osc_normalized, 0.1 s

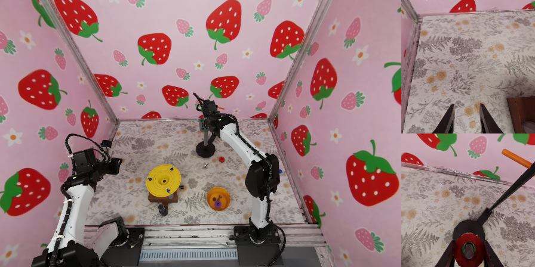R 480 -91 255, 71 15 -69, 20 -98 -1, 34. L 289 346 204, 74 -7 -67, -10 -100 0, 31. Camera -126 -56 898, 64 0 -77, -1 -100 -1

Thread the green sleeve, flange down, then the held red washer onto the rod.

[0.002, -0.002, -0.023, 0.000, 0.000, 0.000, 0.41, 0.000, 0.000, 0.000, 0.000, 0.000, 0.000, 0.33]
